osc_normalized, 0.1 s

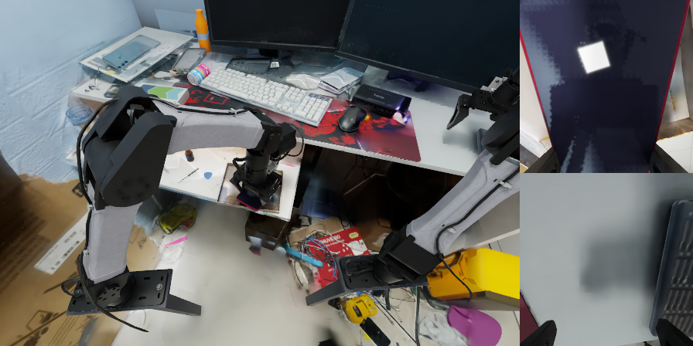R 287 -579 211, 8 -6 -100, -53 -85 1, 88. L 223 -5 40, -5 6 -100, -60 -80 -2, 73. Camera -89 14 578, 59 -7 -81, -7 -100 3

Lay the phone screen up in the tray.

[0.000, 0.000, 0.000, 0.000, 0.000, 0.000, -0.89, 0.007, 0.014, 0.004, 0.005, 0.008, -0.116, 0.30]
